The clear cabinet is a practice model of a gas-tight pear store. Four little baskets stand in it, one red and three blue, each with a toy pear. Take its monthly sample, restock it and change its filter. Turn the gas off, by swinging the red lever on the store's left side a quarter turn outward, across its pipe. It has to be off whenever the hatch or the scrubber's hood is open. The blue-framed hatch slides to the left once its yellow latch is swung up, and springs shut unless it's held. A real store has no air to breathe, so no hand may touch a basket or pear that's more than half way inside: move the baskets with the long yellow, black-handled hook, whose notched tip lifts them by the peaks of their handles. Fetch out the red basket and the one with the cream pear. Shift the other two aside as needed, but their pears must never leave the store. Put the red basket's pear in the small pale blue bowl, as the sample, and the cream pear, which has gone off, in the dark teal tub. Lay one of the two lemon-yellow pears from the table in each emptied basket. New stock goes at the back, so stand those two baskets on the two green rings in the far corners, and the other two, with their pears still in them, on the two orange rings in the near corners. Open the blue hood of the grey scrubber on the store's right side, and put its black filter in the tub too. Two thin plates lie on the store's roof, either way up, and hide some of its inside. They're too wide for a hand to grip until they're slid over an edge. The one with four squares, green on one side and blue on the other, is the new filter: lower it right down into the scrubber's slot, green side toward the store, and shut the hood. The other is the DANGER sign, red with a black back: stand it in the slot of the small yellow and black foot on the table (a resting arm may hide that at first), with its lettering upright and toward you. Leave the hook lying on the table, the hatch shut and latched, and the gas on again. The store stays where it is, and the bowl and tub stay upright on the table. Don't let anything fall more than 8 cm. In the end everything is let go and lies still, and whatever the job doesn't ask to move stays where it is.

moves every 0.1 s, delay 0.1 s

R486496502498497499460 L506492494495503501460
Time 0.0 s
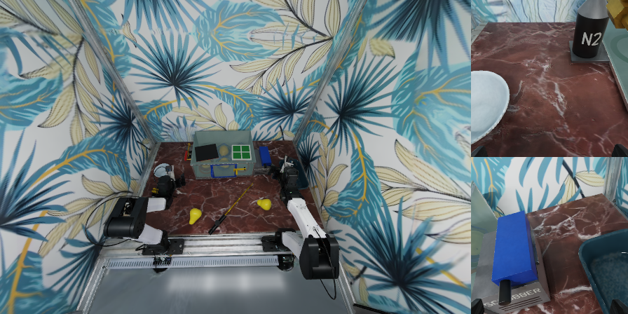C553 R569681370508539592597518484095 L409711370490542590600502510095

R471492503496494497460 L513483489491507501460
R467488504495494497480 L514477488490508502460
R466483506495494496500 L518474490488510502460
R468484505494496495500 L520484486483512502460
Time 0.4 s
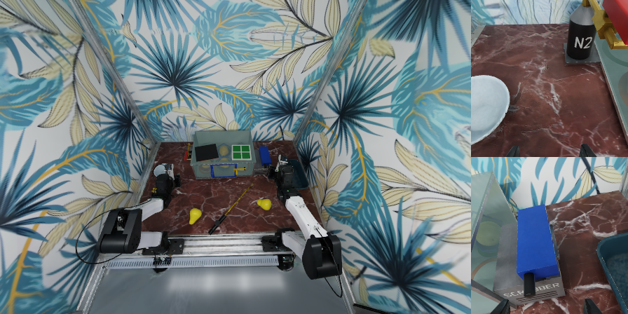C553 R560679370501542591598516491055 L411704368493545589600503506036

R471489504493497496500 L519493484481511502473
R470490503493496495500 L520491486481512503489
R470490503492496495500 L521489490480513503500
R472491503493497496500 L519487493483512502500
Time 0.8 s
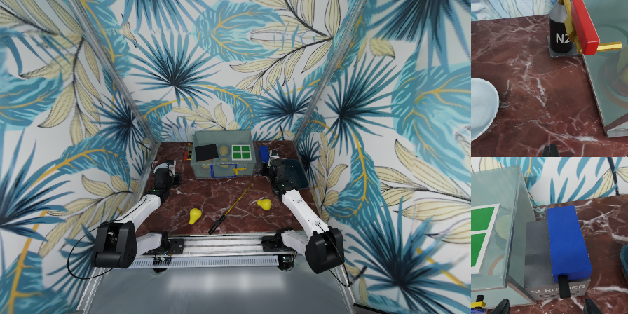C553 R548675372496548588599511499055 L416697366501557582600504496000

R470489503493496496500 L518485500483512502500
R469490502493496495500 L519489504481512502500
R471490502494497496500 L518491506482512502500
R470489503493496496500 L518488511482512502500
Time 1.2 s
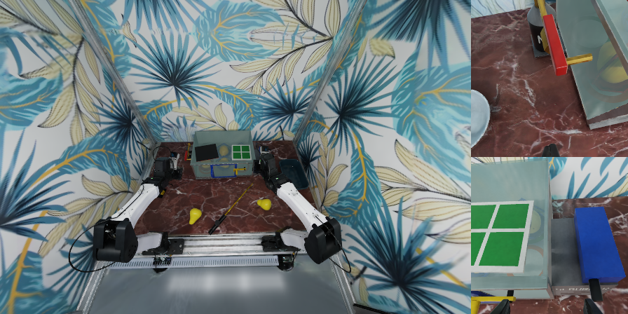C553 R536672373491553584600507506055 L421690370507568573599505486000

R471490503493497495500 L518487513482512502500
R471490503493496495500 L518487517483512502500
R482495500495498496500 L513494506487509502500
R488497499495499497500 L511498501488508501500
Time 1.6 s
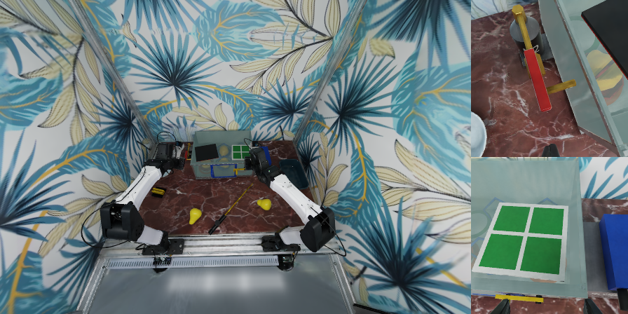C553 R524668374487558580599504513055 L425683378512577563597504476000

R490497500496500497500 L510498500489507501500
R486494502497499498500 L510493507491507500500
R486494502498499498500 L510494506492507500500
R490495501498499498500 L509496503492506500500
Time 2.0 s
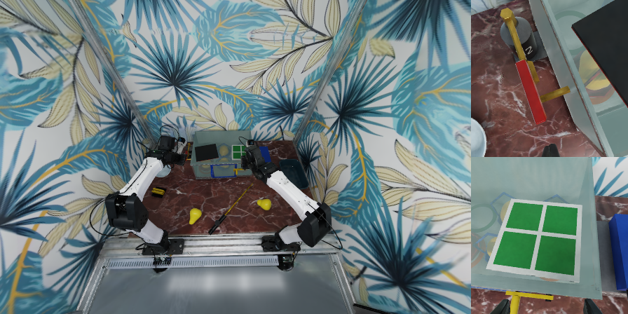C553 R520667374486562578599502516055 L427682381514582556596503471000

R492495501 L508497501493506500500
R493495501498500498500 L508497501494505500500
R492495501 L508497501494505500500
R492495502498500498500 L508497502495505500500
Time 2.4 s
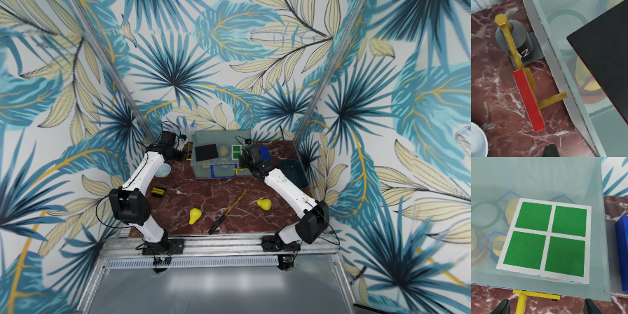C553 R517666374486563576598501518055 L428680384516584551595502468000

R494496501 L508497502495504500500
R497497501 L506499499496504500500
R499498500 L506500497497503499500
R499498501 L505501496497503499500
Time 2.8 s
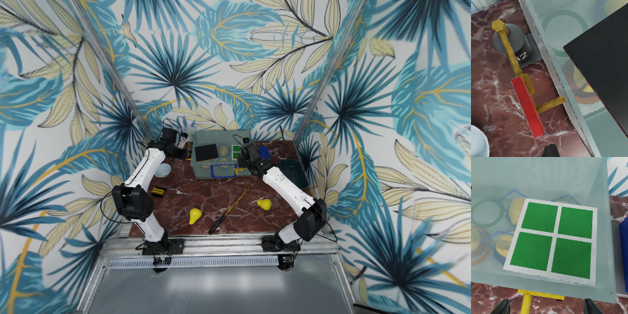C553 R515666374486565575598500519055 L429679385516586549594502466000

R499497502 L505500497498503499500
R499497502 L504500498498502499500
R499496502 L504500499
R499496502 L504499499
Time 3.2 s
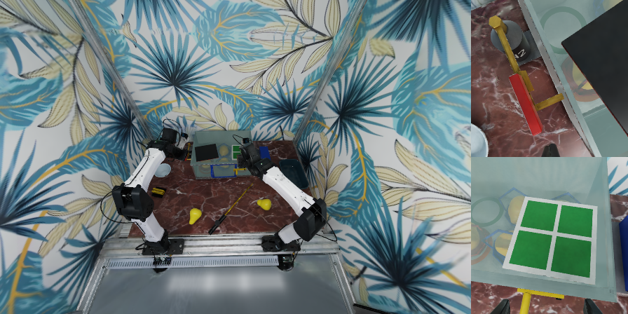C553 R515666374486565575598500519055 L429679384516586548594501466000

R499496502 L504499499
R499496502 L504499499
R499496502 L504499500
R499496502 L505499500
R499497501 L505499500
L504499500
L504499500
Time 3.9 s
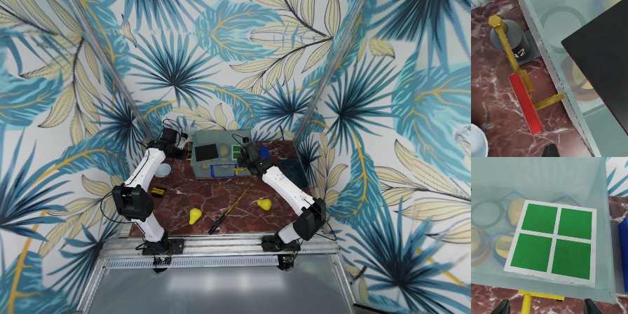C553 R515665375486565575598500518055 L429679384516587547594501466000

L504499500
L504499500
L506513505499503498500
L507527511500504498500
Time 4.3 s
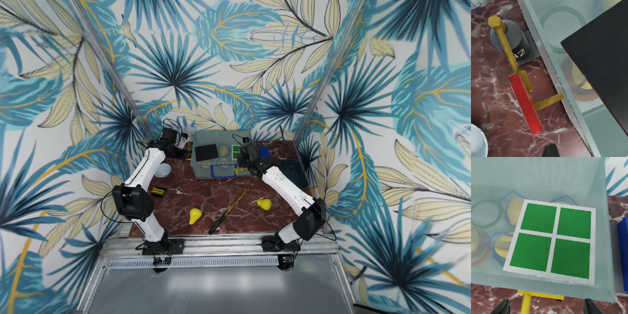C553 R515665375487565575598500517055 L429679385517587547594501466000

L507535513500504498500
L500542515
L494541517501500499500
L494529515
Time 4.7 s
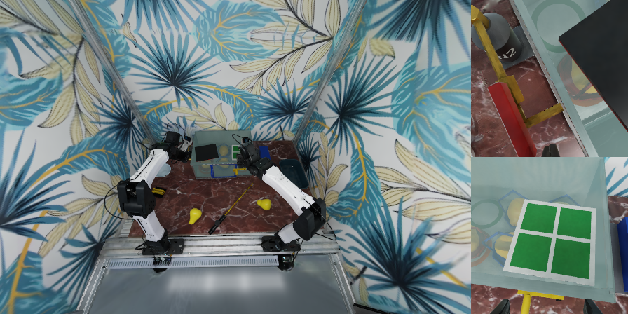C553 R515665375487565575598500517055 L430690387519587545593499463000

L482519511
L472511507502501500500
L461505512
L456502518
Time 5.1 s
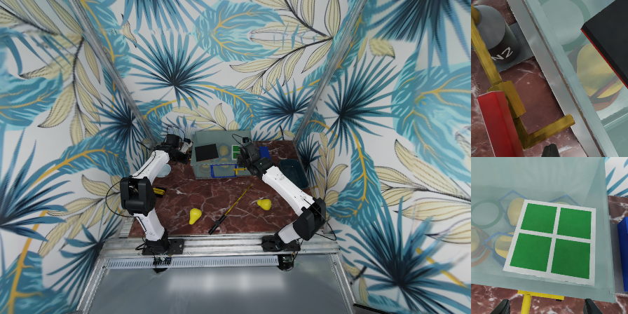C553 R515665375487565575598500517055 L427695389522587544592496462000

L462502524501499502500
L468502527
L474502526
L478501525
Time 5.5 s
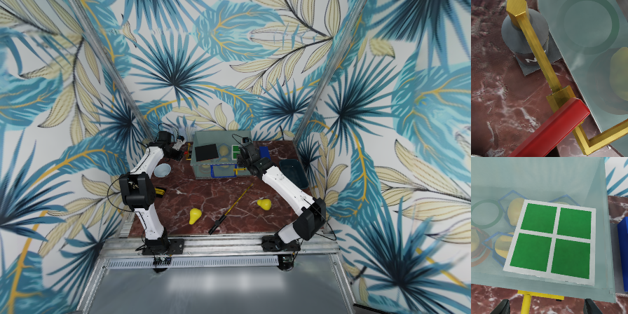C553 R515665375487565575598500517055 L417696396522587544592496462000

L485498516
L487493516504498503500
L488486503507497503500
L488478491508497503500
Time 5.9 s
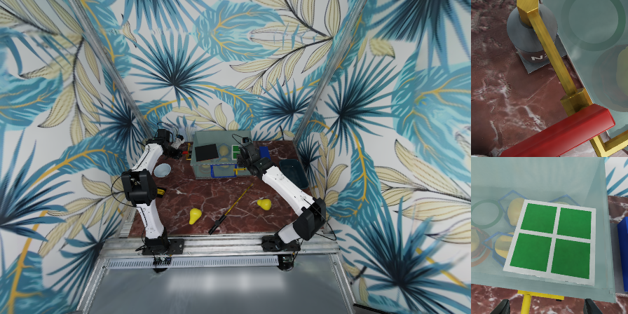C553 R515665375487565575598500517055 L416697396523589539592494462000

L488474483508497503500
L492458484507498502500
L496449490507499502500
L498447492504499502500
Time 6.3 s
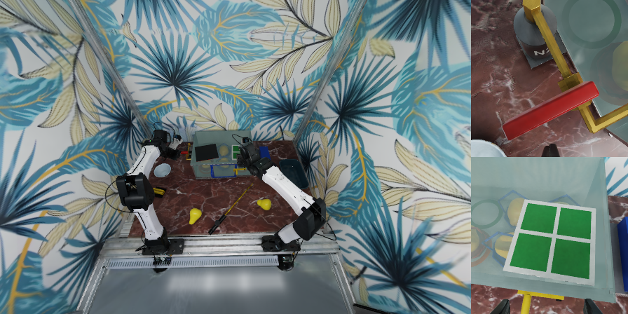C553 R515665375487565575598500517055 L414691393521587544593496462000

L498458492
R500503515499501500500 L505464497501492503500
R499506530498503500500 L510472502500486503500
R499507531498503500500 L512478505500485503500
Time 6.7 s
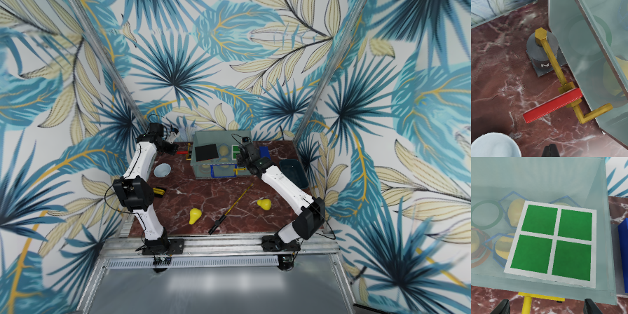C553 R514665377487565575599500517055 L415677394519585549594500465000

R502510533497503500500 L516483512503482502500
R502508533497503501500 L516490516504479501500
R501504532498503501500 L514493518505480500500
R501507533498503501500 L520489523509479500500
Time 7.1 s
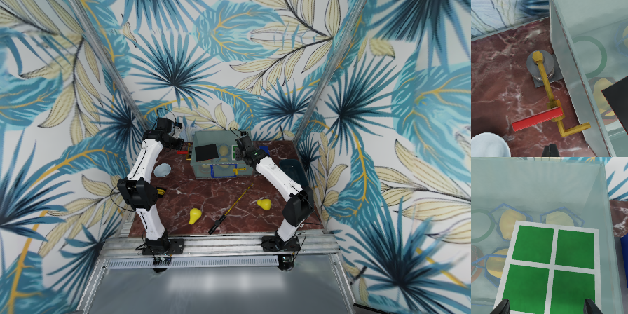C553 R513668388491566575599499513055 L423671397511584554597502476000

R501511533496503500500 L522486526511477500500
R502510530496503500500 L519486524511479500500
R502511532496503500500 L522492524512478499500
R503513532495504500500 L522497523512476499500
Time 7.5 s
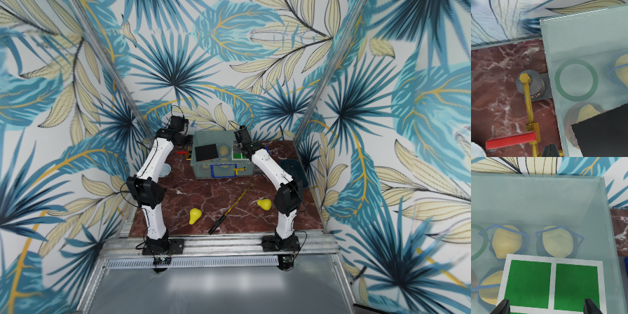C553 R512669400494567574600499509055 L434668403504579561600503491000

R503511529496503501500 L519498522511477499500
R504516527495503500500 L523503523511477499500
R505521523494503500500 L522506522511476499500
R503519521495503500500 L518507519511477500500
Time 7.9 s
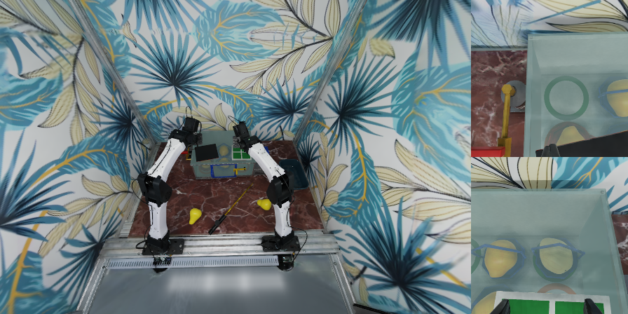C553 R512671411497568573600500505055 L444670408494575566600502508000

R504524513496502500500 L514511514509481500500
R505525505496501500500 L508511510508485500500
R505524502497501500500 L503509509507487500500
R504519503 L500508507506490501500
